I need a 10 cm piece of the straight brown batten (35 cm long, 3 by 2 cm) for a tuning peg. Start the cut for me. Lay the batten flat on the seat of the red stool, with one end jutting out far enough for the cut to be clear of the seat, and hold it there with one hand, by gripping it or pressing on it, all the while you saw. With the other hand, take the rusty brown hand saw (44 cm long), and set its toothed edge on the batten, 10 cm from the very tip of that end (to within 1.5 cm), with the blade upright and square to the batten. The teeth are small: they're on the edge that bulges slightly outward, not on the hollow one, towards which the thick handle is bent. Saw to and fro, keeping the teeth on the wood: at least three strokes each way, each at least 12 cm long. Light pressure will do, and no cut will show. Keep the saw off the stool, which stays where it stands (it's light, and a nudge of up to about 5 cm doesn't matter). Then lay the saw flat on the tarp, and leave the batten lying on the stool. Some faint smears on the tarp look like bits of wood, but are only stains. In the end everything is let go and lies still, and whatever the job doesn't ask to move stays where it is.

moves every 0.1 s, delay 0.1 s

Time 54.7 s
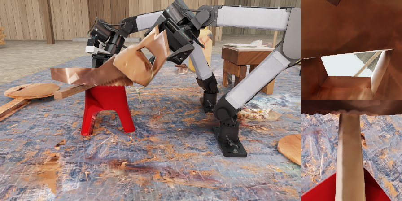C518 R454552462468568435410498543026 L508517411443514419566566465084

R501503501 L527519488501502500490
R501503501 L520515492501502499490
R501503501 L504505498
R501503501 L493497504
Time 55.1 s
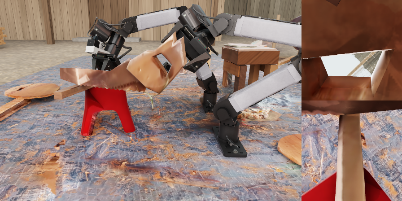C518 R454552462468568435410498543026 L517521406443513419563570467084

R501503501 L479490510500501497490
R502503500 L467483516499502495490
R501503500 L459481519499502494490
R501503500 L457483521499502494490
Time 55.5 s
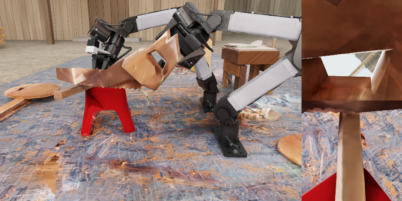C518 R454552462468568435410498543026 L512519408443514419565568466084

R501503501 L464487517499502494490
R501503501 L464489517500502495490
R501503501 L462492518499502494490
R501503501 L468493515499503494490
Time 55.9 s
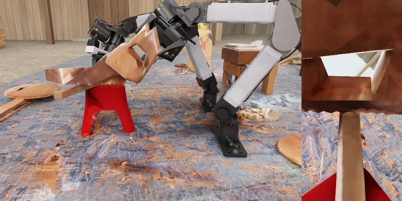C518 R454552462468568435410499543026 L499515414444514418569563464084

R501503500 L466496516499503493490
R502503500 L464499517499503492490
R501503500 L466500516500502492490
R501503501 L466504516500503492490
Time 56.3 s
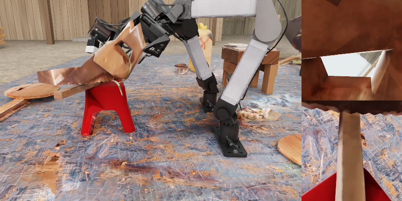C518 R454552462468568435410499543026 L489513419445514418571559463084

R501503501 L468507515500503492490
R501503501 L473508512499503491490
R501503500 L477510511499503491490
R502503500 L489511505499503490490
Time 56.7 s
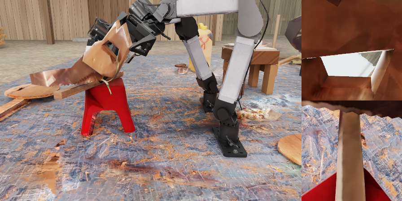C518 R454552462468568435410499543026 L480513423445515418573557462084

R501503501 L498512501499503490490
R501503501 L510512495500503490490
R501503501 L521512490500504491490
R502503500 L534512484500503492490
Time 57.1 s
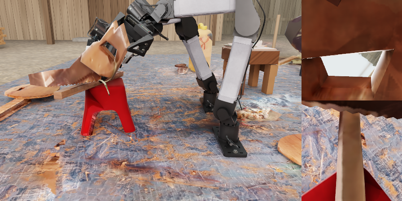C518 R454552462468568435410499543026 L480514424445515418572558462084

R502503500 L542510480500503493490
R501503501 L533508484499503492490
R501503501 L533511485499503493490
R501503501 L534513484499503493490
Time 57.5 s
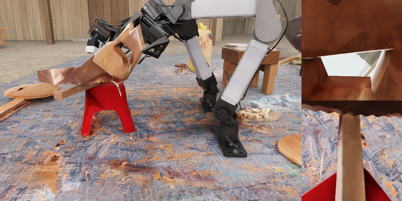C518 R454552462468568435410498543026 L491514418444515418570561463084

R502503500 L530514486500502494490
R501502500 L532514485500502494490
R501503501 L530516486500502496490
R501503501 L530517486501502497490
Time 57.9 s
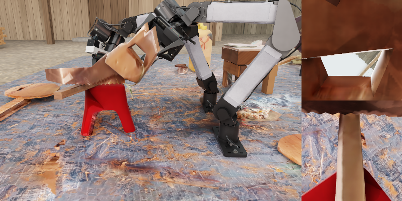C518 R454552462468568435410498543026 L501516414444515419568564464084

R501503501 L527515488501502497490
R501503500 L521512491501502498490
R501503500 L516512494501502498490
R501503501 L513511495501502498490
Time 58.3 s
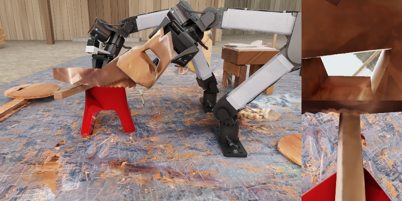C518 R454552462468568435410498543026 L510518409443514419566567466084

R501503501 L510509496501502498490
R501503501 L508508497
R502503500 L507507497501502499490
R502503500 L507506497
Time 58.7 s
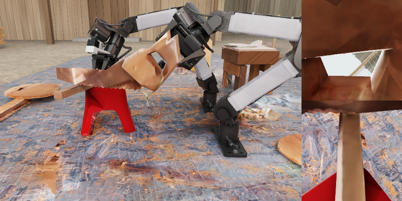C518 R454552462468568435410498543026 L514520408443514419564569466084

R502503500 L507506497501502500490
R501503501 L505505498502502500490
R501503501 L502504500
R501503501 L500502501
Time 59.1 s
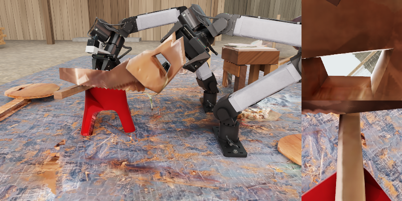C518 R454552462468568435410498543026 L517521406443513419563570466084

R502502500 L498501502
R502503500 L498501502
R502503500 L498501502
R501502501 L498501501
R501502501 L498501501
R501502500 L498501502
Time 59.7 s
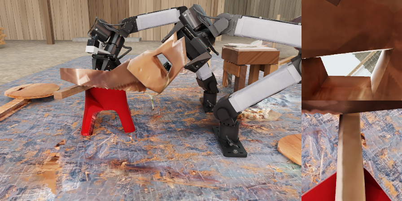C518 R454552462468568435410498543026 L518521406443513419563570466084

L498501502
L498500502
hold
hold
hold
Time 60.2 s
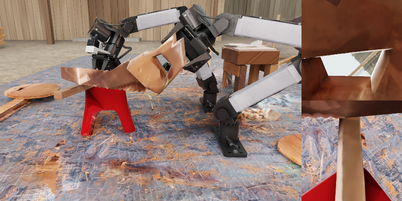C518 R454552462468568435410498543026 L517522406442514420563570467084

hold
hold
hold
hold
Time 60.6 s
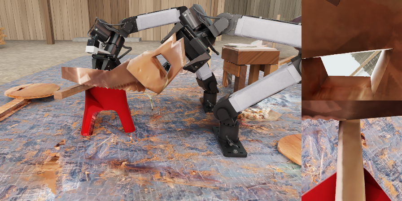C518 R454552462468568435410498543026 L517522406441515421563570467084

hold
hold
L501488499
L502477499500499501490
L502465495505497505490
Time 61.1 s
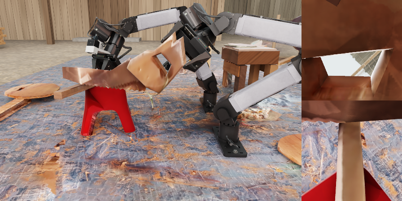C518 R454552462468568435410498543026 L517520407440516421563569466084

L502458491511494510490
L502467491511494511490
L502480490512493511490
L501493490512494509490
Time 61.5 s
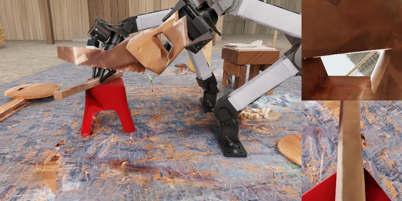C518 R454552462468568435410498543026 L518508404442518420561574473084

R500498500501500500535 L501495489513493509490
R500495500501500500535 L500493489514492511490
R500494500500500500528 L499492487518490513490
R496488498498500503500 L499494483522488515490
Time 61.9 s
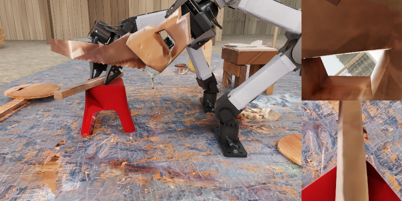C518 R455555463470571437410501544059 L519507401448526419562577484084

R495488498498500504500 L498500482524486515490
R495488498498500504500 L496507485525487515490
R496483501498500504500 L493515490526489514490
R498478503498500504500 L491520493527490514490
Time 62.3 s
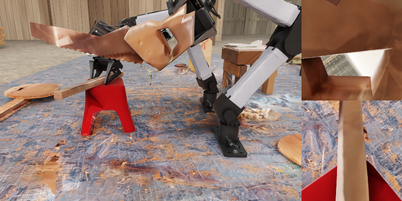C518 R455555463470571437410501544059 L521507394459540418558581510084

R501470508498499504500 L489526496527490514490
R504462511498499504500 L487530499528491514490
R505454515498499505500 L485534502528491515490
R504447515497499507500 L483538503528491514490
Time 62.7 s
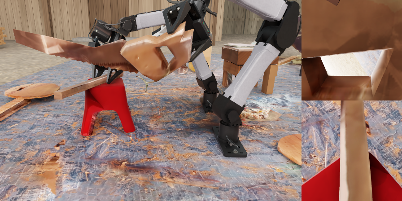C518 R457554465473574439411505545060 L520517391467559426554576536084

R502444511496498510500 L481542506527492513490
R502445507495497512500 L480549508526493511490
R501450503495496512500 L481541508521495510490
R500453500495496513500 L480539508520495511490
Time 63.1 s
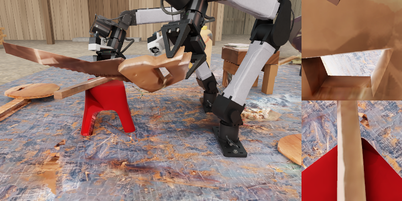C518 R459550470475576440412508547060 L519530393471574440549566558084

R498453497494496514500 L478537508520495513490
R497456496494496514500 L477535507519495513490
R496456496494496515500 L476538508520495512490
R495455496494496515500 L474539510520496513490
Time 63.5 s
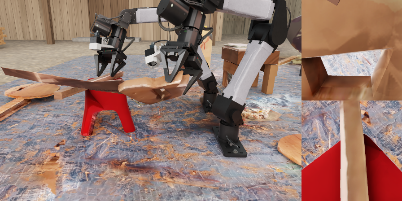C518 R459549471476577441412508546060 L518542395472584453545554571084

R496458496494497514500 L475538510519496513490
R497464496494497512500 L476540512520496512490
R498477496496498508500 L475540513521497512490
R496492497498499504500 L476538512520497513490
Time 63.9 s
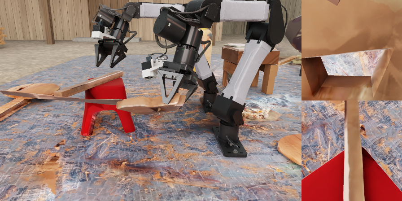C518 R459541471470572438410501544060 L516553397472589465541544580084

R495503498 L476539514522497513490
R497507499 L476540515523497513490
R497507499 L476535515521498513490
R498508500 L477537516522498514490
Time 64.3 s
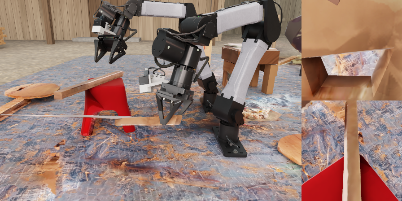C518 R459537470467569436410498543060 L514568400471594482536528589084

R499508500 L478538518524497515490
R499508500 L479531516521497514490
R499508500 L483532514519497511490
R499508500 L486528513517498510490
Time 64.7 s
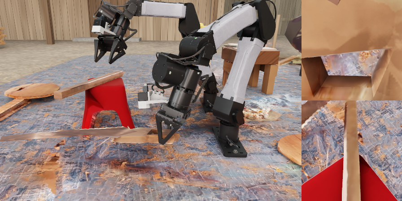C518 R459536470467569436410497543060 L513580403468595496531514594084

R499507500 L489529511516497509490
R499507500 L492526512514498507490
R499507500 L490517512512499508490
R500505500 L492512512510500507490
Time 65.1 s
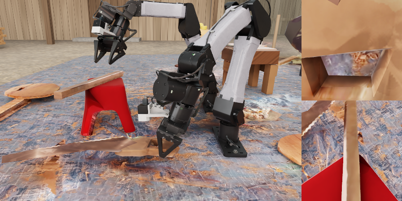C518 R458537470468569436410498543060 L513589403468595503528506596084

R500503500 L494511512509500505490
L497513513508500503490
L500514514509500502490
L501514514508500501490
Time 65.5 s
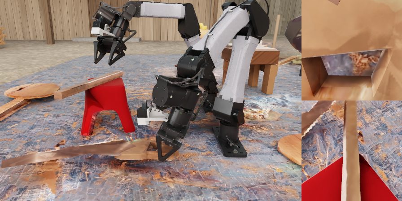C518 R458538470468570436410498543060 L512591403468594504528505596084

L501513513508500501490
L501513513507499501490
L502513513507499501490
L501511512506499501490
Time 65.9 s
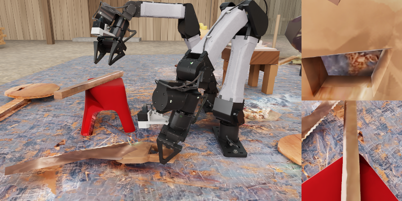C518 R458538470468570436410498543060 L513593404470595506527503596084

L500509511506499502490
L499507511506500502490
L499507511506500502490
L500507511507500502490
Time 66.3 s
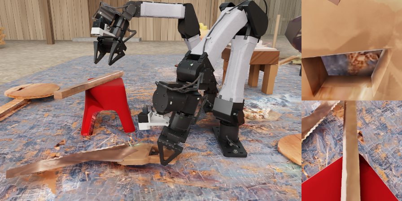C518 R458538470468570436410498543060 L514594404470595505527503596084

L500507511507500502490
L500507511506500502490
L501506511506500501490
L502504508504500500490
